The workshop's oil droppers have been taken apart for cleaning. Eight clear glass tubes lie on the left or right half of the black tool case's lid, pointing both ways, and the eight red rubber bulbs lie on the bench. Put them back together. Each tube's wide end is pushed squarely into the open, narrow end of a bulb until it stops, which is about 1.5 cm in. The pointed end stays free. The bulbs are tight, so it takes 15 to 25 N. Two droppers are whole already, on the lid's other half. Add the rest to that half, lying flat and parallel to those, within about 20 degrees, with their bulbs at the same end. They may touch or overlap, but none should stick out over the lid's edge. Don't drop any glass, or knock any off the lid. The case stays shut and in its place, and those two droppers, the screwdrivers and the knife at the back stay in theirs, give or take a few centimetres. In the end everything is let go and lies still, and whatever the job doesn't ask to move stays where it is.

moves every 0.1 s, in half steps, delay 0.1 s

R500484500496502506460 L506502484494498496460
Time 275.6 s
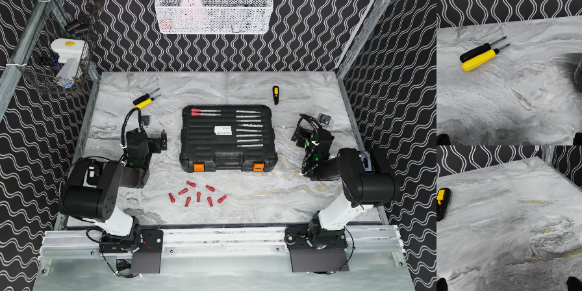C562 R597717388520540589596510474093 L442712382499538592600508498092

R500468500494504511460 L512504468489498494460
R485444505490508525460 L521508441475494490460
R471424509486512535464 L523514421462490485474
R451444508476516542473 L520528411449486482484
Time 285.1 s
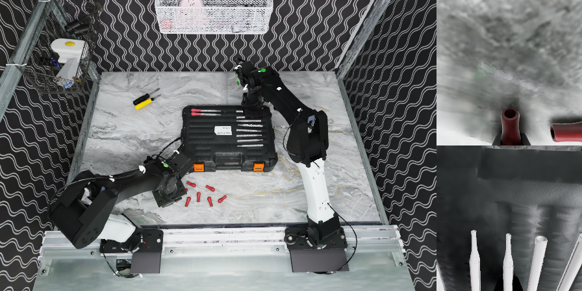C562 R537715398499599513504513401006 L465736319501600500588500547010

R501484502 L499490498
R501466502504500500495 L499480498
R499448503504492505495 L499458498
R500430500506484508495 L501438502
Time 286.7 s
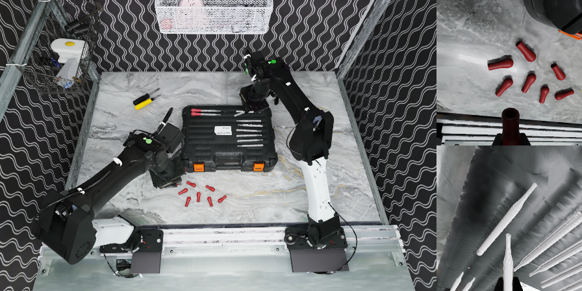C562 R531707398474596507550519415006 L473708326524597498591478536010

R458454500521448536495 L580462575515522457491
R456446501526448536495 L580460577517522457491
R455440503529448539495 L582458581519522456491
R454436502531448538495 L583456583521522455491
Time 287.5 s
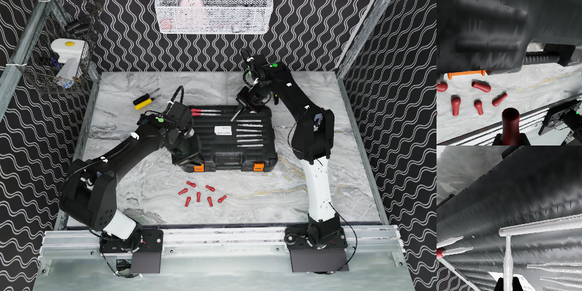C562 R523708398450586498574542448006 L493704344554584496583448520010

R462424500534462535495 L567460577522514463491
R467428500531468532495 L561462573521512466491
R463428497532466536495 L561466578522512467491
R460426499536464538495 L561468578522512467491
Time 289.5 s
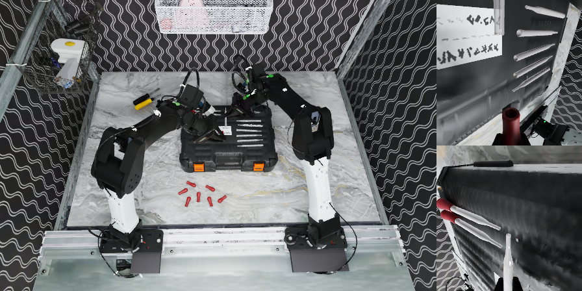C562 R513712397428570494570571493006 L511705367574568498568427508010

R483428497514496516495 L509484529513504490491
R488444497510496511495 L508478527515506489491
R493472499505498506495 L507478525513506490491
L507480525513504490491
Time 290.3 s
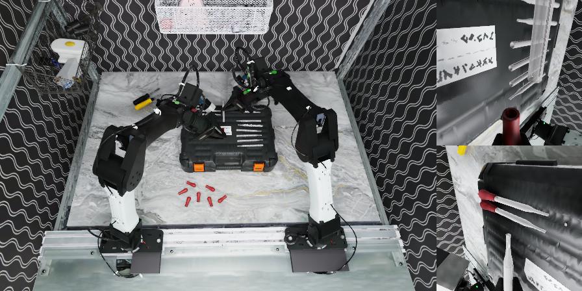C562 R510702396423564496564577499006 L511705370576565499565424505010

R501510502
R501508502
R501508502
R501508502
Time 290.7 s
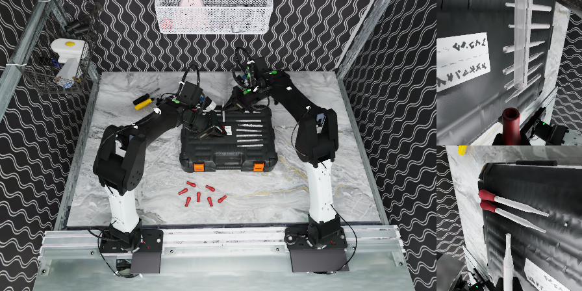C562 R510702396423564496564577500006 L512703371577564500564423502010

R501508502
R501508502 L501500502
R501508502 L502500504
R501508502 L501500506
R501508502 L500500509
R501506502 L499500512
R501506502 L497500512
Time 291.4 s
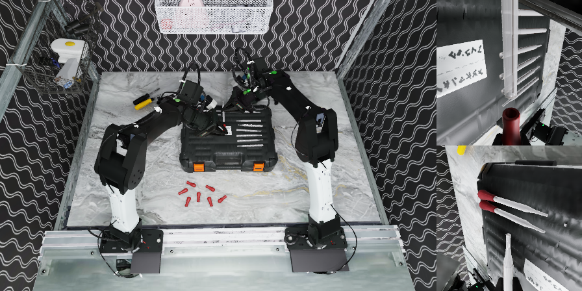C562 R510702396423564496564577499006 L513703373577564501564423501010

L496502511
L494502507
L495504504
L495504503
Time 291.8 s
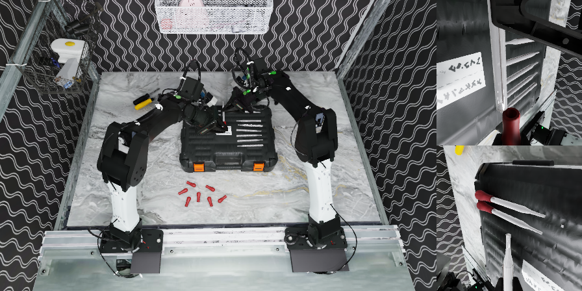C562 R510703396424564496565576499006 L513702376577564501564423501010

L496504500
L496504500
L496502497
L496502497
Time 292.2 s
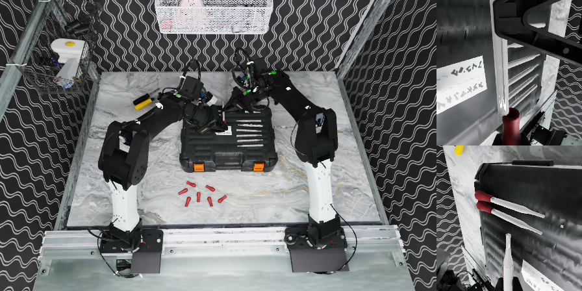C562 R510703396424565496565576499006 L513702377577564501564423501010

L496502495
L496502495
L496502497
hold
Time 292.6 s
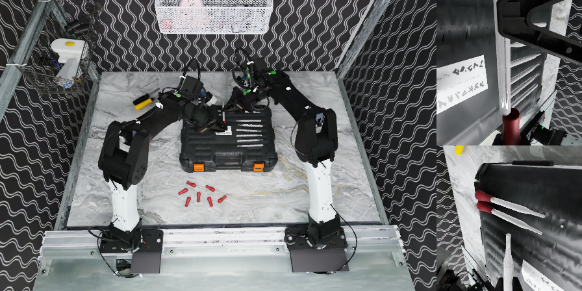C562 R510703396424565496565576499006 L513703376576564501564424502010

hold
hold
hold
hold
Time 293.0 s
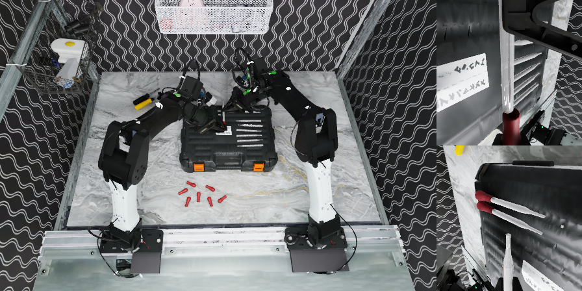C562 R510703396424565496565576499006 L512703376576565500565424502010

L500502500
L500506500
L500506500
L500504500
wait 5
L499504498
L499504498
L499504498
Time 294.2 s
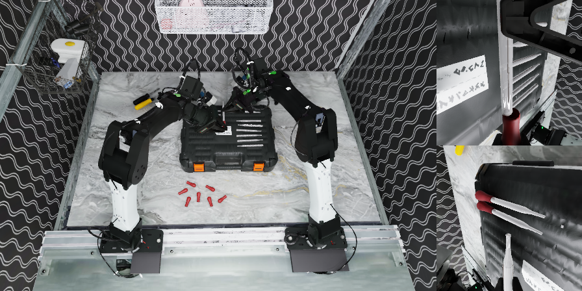C562 R510703396424565496565576499006 L512703377577564501564423502010

L498504496
L498504496
L499504498
hold
hold
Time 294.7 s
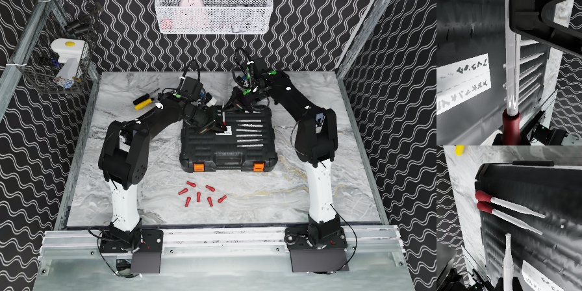C562 R510703396424565496565576499006 L512704376576565500565424502010

hold
L501498502
L500498504
L501498506
L502498508
L502496508
L501492511
L502490510
L502488510
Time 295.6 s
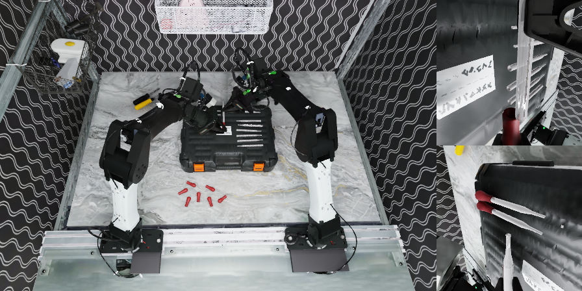C562 R510703396424565496565576499006 L512705376576565500565424503010

L503488507
L503488505
L503488505
L503488505
L502490504
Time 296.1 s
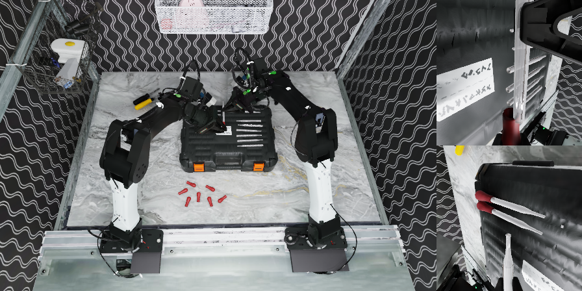C562 R510703396424565496565576499006 L512704377576565500565424503010

L501494502
hold
hold
hold
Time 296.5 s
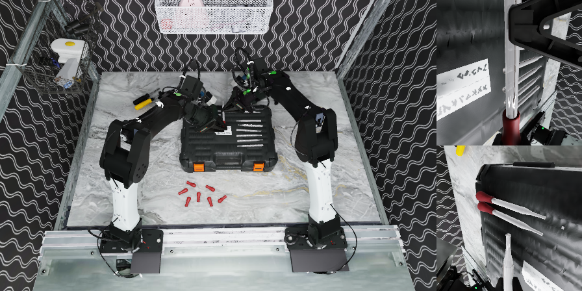C562 R510703396424564496564576499006 L512703377576565500565424502010

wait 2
R501500493 L500500509
R501500488 L501500515
R501500488 L500500518
R500500482496500500495 L500500520504500500491
R501494478494500501495 L500494524508500498491
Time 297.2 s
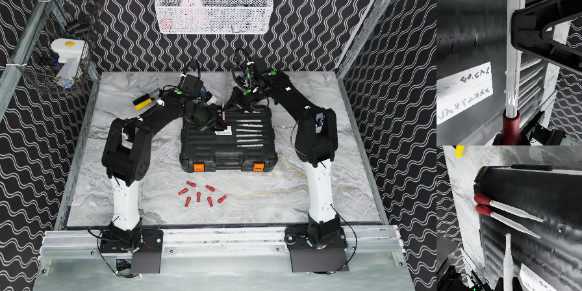C562 R510704397424565497565576500006 L512704378576565498565424504010

R502492475491498500495 L500492529513498499491
R501490473491498500495 L500490529513498499491
R501488473491498500495 L500490529513498499491
R499488474494498501495 L500490529513498499491
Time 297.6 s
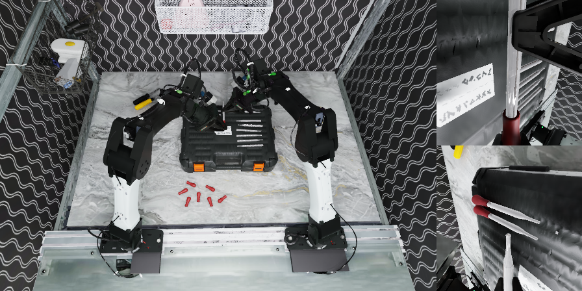C562 R510704397424565498565576499006 L512705378576565497565424504010

R499488474494498501495 L500490529514498498491
R498488472492498502495 L498490528514498498491
R496486473492498502495 L498488529514498498491
R497486475494496501495 L498488529514496498491
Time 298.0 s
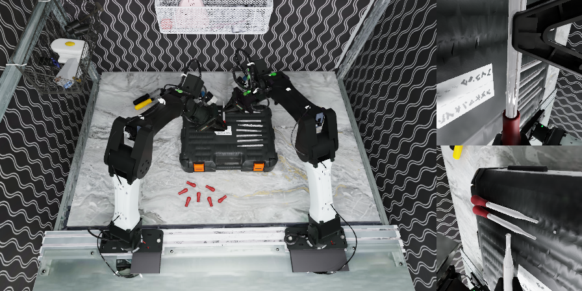C562 R511704397424565498565576499006 L513705378576565496565424504010

R495488476492496502495 L497490532515496499491
R495492476492496502495 L497494530513496500491
R495496476490496502495 L498494529513496500491
R494498474490496502495 L498496528513496500491
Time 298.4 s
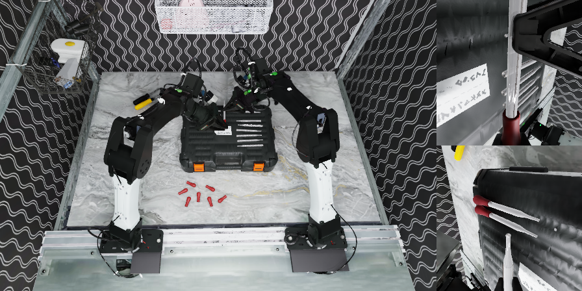C562 R511703397424565499565576499006 L513704379577564496564423503010

R493500475490496502495 L496498529513496500491
R493500475490496502495 L496498529512494501491
R493500477489496501495 L496498529512494501491
R492502477489496501495 L496498529512494501491
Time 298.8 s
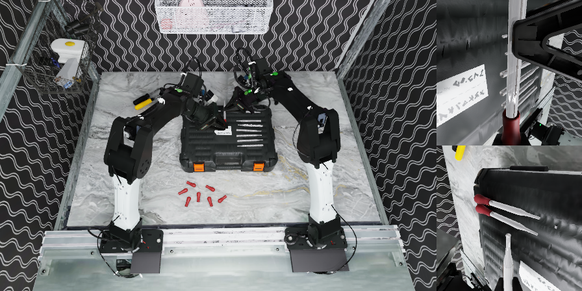C562 R511703397424565499565576499006 L513703379577563496563423503010

R492502477490496502495 L495500527512494501491
R492502477490496502495 L497500526512494501491
R492502477490496502495 L496500524510494502491
R492502479490496502495 L496500524510494502491
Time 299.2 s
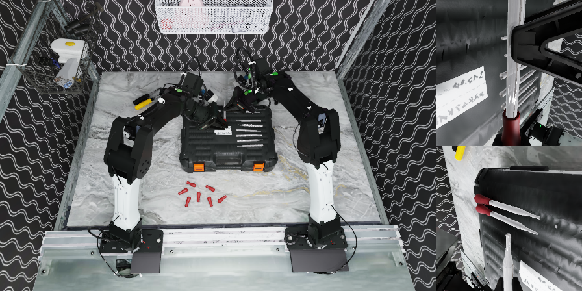C562 R511702397424565499565576499006 L513703379578563497563422502010

R492502479490496502495 L495500522510494502491
R492502479490496502495 L495500522510494502491
R492502479490496502495 L495500522508496503491
R492502477490496502495 L496500520508496503491
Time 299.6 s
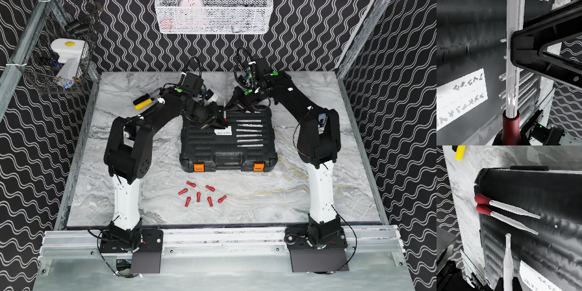C562 R511702397424565499565576499006 L513703380578563498563422501010

R492502479490496502495 L496500520508496503491
R492502479490496502495 L495500518508496503491
R492502479490494502495 L495500518508496503491
R492502479490494502496 L495500518508496503491
R492502479490494502495 L496500515505496502491
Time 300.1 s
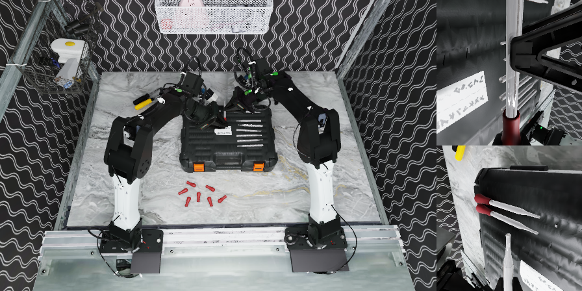C562 R511702397424565499565576499006 L513703380577563498563423501010

R492502479490494502495 L496500515505496502491
R492502479492494502495 L496500515505496502491
R492502479492494502495 L496500515505496502491
R492502479492496502495 L495500513505496502491
R492502479492494502495 L496500515505496502491
R492502479492494502495 L496500515505496502491
R492502479492496502495 L496500515505496502491
R492502479492494502495 L496500515505496502491
R492502479492496502495 L496500515505496502491
R491504491495494503514 L496500506501496502491
R492502502499494503512 L495500498496496502491
R492502502499496503509 L495500498
R498502529512500501500 L501508469486502502491
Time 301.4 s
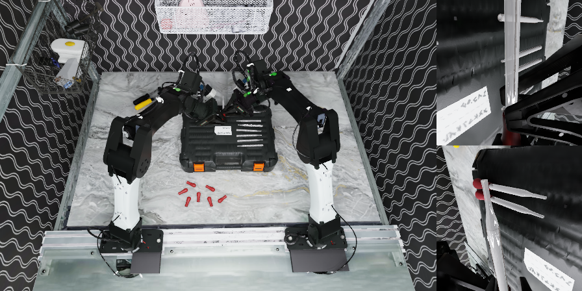C562 R510702392424564493565576495017 L512702385577563505564423498010

R518496538513502500500 L507510459481504502491
R529486537513502500500 L507510459481504502491
R542476538519498498500 L505502460490510507491
R549472539522496496500 L503494459497514512491
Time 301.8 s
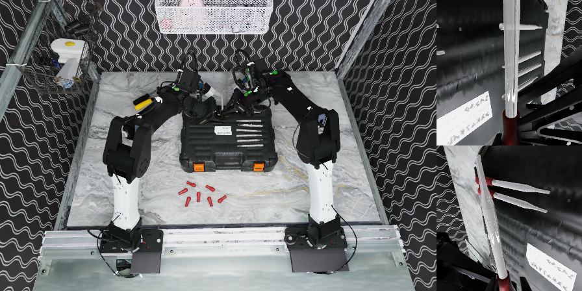C562 R511700391424564491565576495017 L511702387577563507564423497010

R554474541535488490500 L491492462506524522491
R558480544548482484500 L480496458510530526491
R561488546556476478500 L472510454511536532491
R567496548561472474500 L467528449508538536491
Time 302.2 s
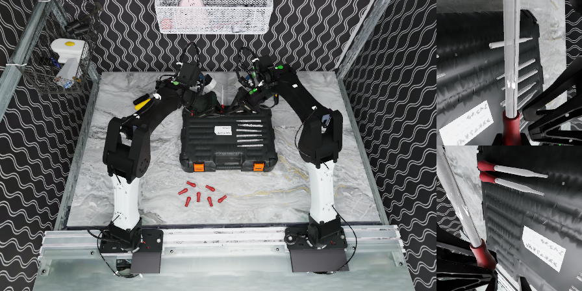C562 R516697389426567488567574504017 L510697391573567513568429481010

R567496553562470471500 L465538448506540537491
R567500553562468471500 L463542449504540538491
R565502554561466469500 L465544448503542539491
R566510551558466468500 L466540447503542539491
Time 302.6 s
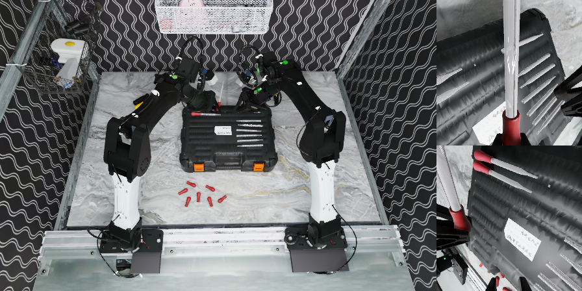C562 R521696389433574489570567526017 L506696392566574515573443462010

R567510553558466468500 L469538448503544539491
R567510553557464467500 L468538446501544539491
R566506555557464467500 L468538446499546540491
R566500555555462467500 L467540445499546540491
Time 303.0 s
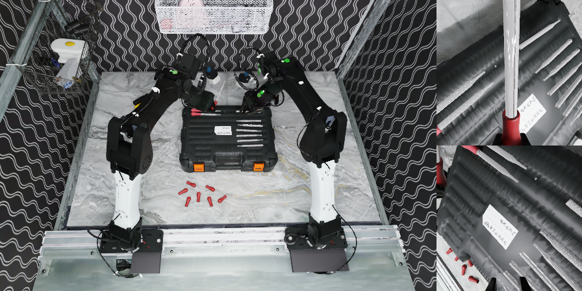C562 R527698388445583490568552552017 L501697395554582518573466440010

R564498556555460467500 L469540444497548541491
R564498556554460468500 L470538441495548542491
R566500555551460467500 L472536445493550541491
R566502555548458466500 L471538443491550542491
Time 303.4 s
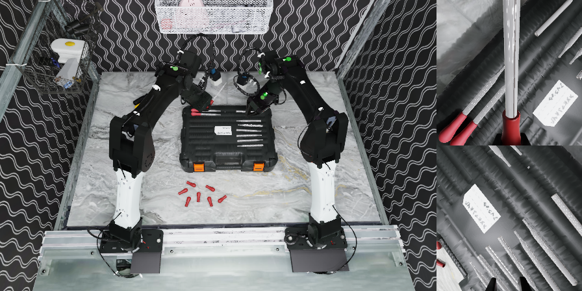C562 R533698388457590492560535572017 L496698398542588521565487425010

R566502555547458465500 L470538441489550543491
R566502555546458465500 L470540437487550544491
R568500554544456466500 L470538437486550542491
R569500554541456465500 L473538438485550543491
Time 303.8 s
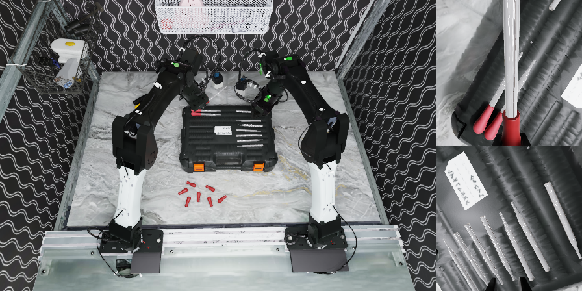C562 R539699389469595495545520587017 L492698400529593523550506413010

R570502551538456464500 L472538440483552543491
R574506549536456463500 L473538442481552544491
R578508548533456462500 L468540442478552543491
R579508547532456461500 L465540439477552544491
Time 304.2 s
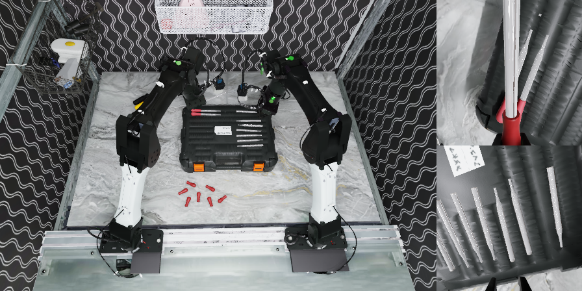C562 R545699389481598498525506597017 L487699402517595525529519406010

R576506548530460464500 L463546440473548541491
R572506550529464469500 L462550443471542538491
R559502554527478477500 L471560438465530530491
R549500557525488482500 L484566432459522521491
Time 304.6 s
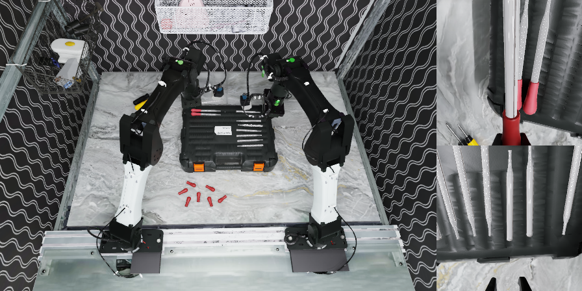C562 R551701387493600500504501600017 L483702404505597525507525403010

R537498560525496486500 L490556432461514516491
R532498558524500489500 L495540432465508510491
R529498557523502492500 L496526429467506509491
R529498557523504492500 L496520429468504506491
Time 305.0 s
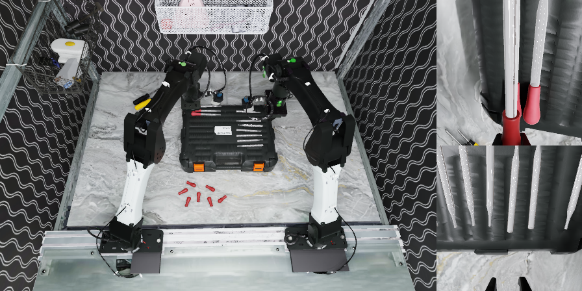C562 R553701388496600501499499600017 L482707405501597522501522403010

R525498553521504492500 L496520429468504506491
R515498542515502495500 L497534428468504506491
R505498529511500499500 L497542433469504505491
R497500517506500499500 L498538439471504505491
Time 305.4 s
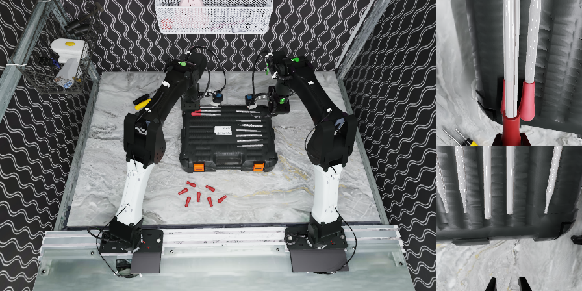C562 R557700393499600509500491600017 L481708403499598520501520402010

R498506505 L500532447477504502491
R498508501 L503526454480504500491
R499508498 L502528453480502500491
R498508496 L504522456482502500491
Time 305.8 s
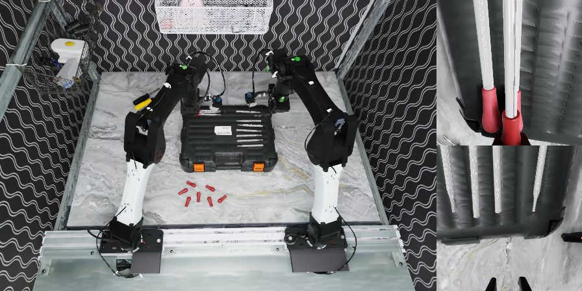C562 R557699395499599512500488599017 L480712401498599516500516401010

R498508496 L503522454480502500491
R498508496 L500524453480502500491
R498508496 L501526455480502500491
R498508496 L503526454480502500491
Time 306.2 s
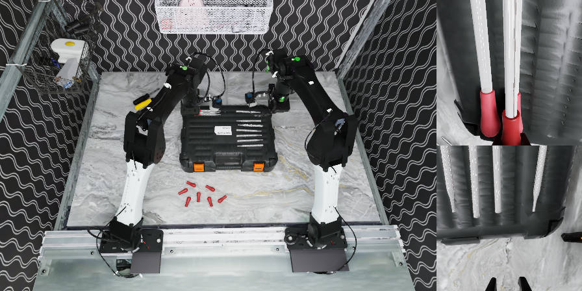C562 R557699395499599512500488599017 L480713401498599517500517401010

R499506498 L504528456478502501491
R499506498 L504526456478502501491
R499504498 L504526456478502501491
L504526456480502500491
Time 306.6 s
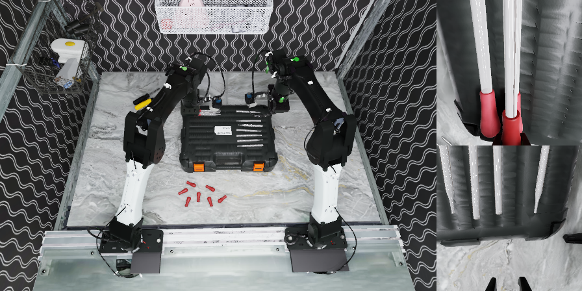C562 R557701395499599511500489599017 L480713401498599517500517401010

L504526456480502500491
L502526457480502500491
L502524462480502500491
L502524462480502500491
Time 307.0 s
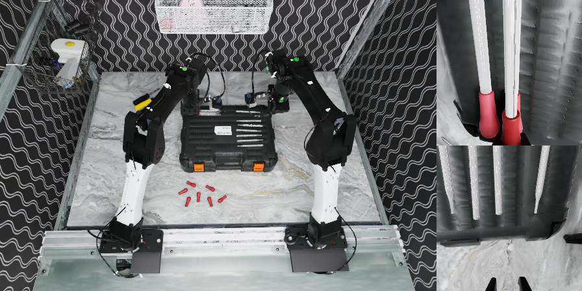C562 R557701395500599511500489599017 L480713401498599517500517401010

L502524462481502502491
L503524463481502502491
L501522464483502501491
L501522464483502501491
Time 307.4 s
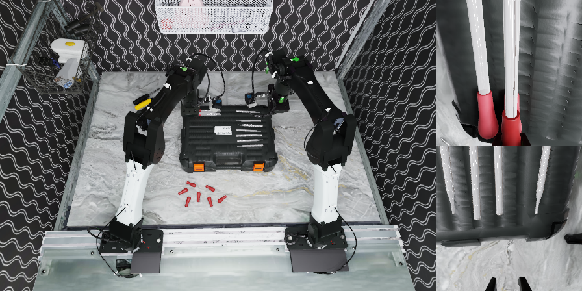C562 R556701395499599510500490599017 L480713401499599517500517401010

L502522466483502501491
L502522466483502501491
L502522466483502501491
L502522466483502501491
L502522466483502501491
L502522466483502501491
L502522466483502501491
L502520466483502501491
L502520466483502501491
L500514476483502501491
L500506487483502501491
L500502491483502501491
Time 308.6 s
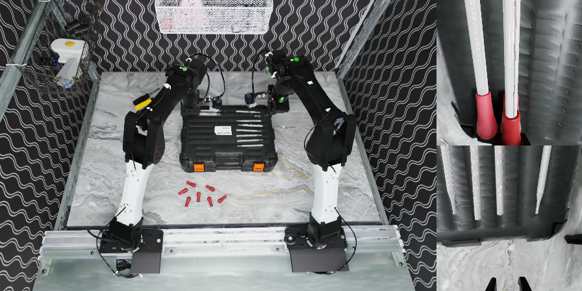C562 R556701395499599510500490599017 L481714401499599516500516401010

L499498494485502501491
L499492494489502501491
L499486494494502501491
L499482489
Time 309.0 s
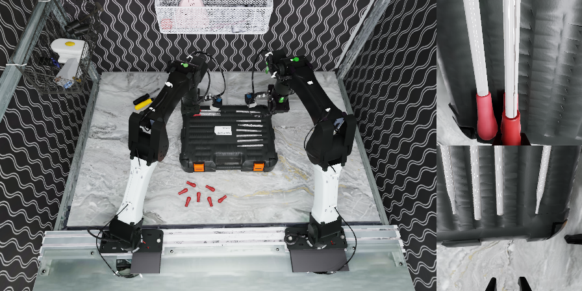C562 R556701395499599510500490599017 L481713401498599511500511401010

L499478485
L499480478
L500480471
L499480470
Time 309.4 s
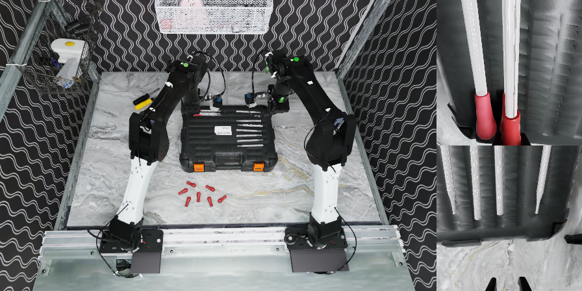C562 R556701395499599510500490599017 L481713401498599510500510401010

L500480467
L500484467
L500486467
L499488470
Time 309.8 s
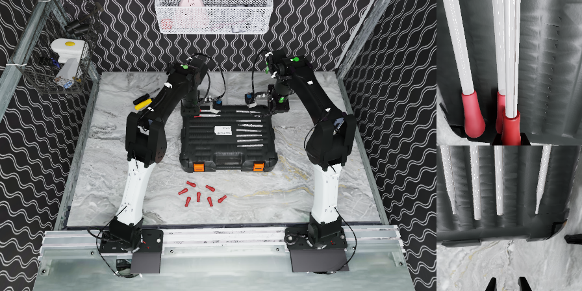C562 R556701395499599510500490599017 L481713398498599510499510401010

L499488474
L499488478
L499488478
L500486480
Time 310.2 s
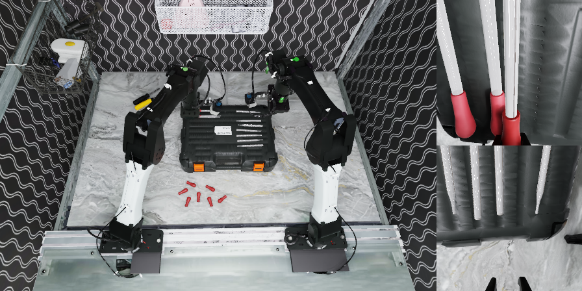C562 R556701395499599510500490599017 L481713397499599511498511401010

L500486480
L500486480
L500486480
L498486481
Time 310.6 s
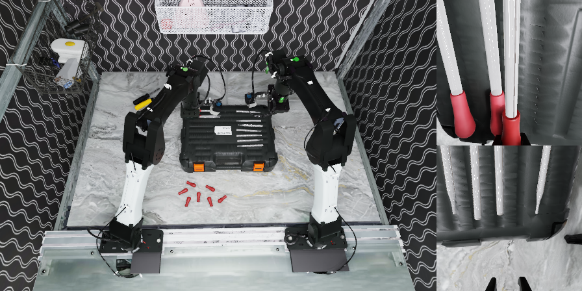C562 R556701395499599510500490599017 L481713396499599511499511401010

L499488483
L497484499
L497480517510498498491
L497478521512498497491
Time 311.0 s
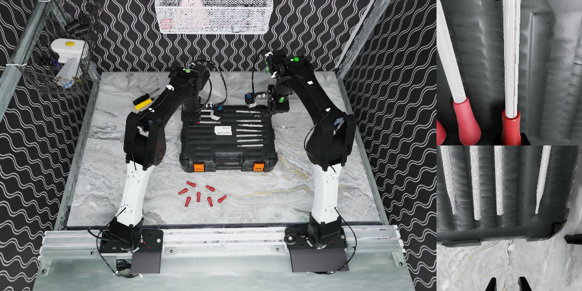C562 R556701395499599510500490599017 L481714391497600504498504400010

L499480521512498497491
L499482521510498498491
L500488518508498498491
L498494514
